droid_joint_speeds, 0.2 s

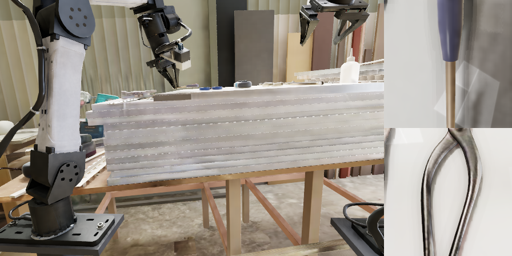R joints 11 75 103 -81 2 3, 280 -258 352, 61 9 -79, 14 -99 -1, 82. L joints -25 102 116 -87 9 115, 327 130 263, 20 -26 -95, -59 74 -33, 3. Camera -305 11 253, 97 12 -20, 11 -99 -5

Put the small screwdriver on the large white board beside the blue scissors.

[0.00, 0.00, 0.00, 0.00, 0.00, 0.00, 0.10, 0.00, -0.06, -0.23, 0.16, 0.00, 0.00, 1.00]
